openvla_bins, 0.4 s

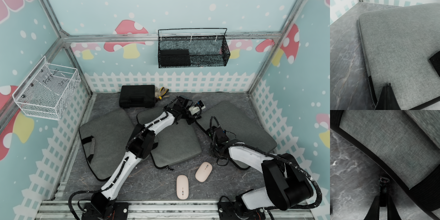R 282 231 928, 11 29 95, 96 22 -18, 8. L 209 43 1047, 82 16 56, 27 74 -61, 0. Camera 886, 0 -63 -78

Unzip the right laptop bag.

114 118 139 138 130 124 0 128 128 128 128 128 128 0
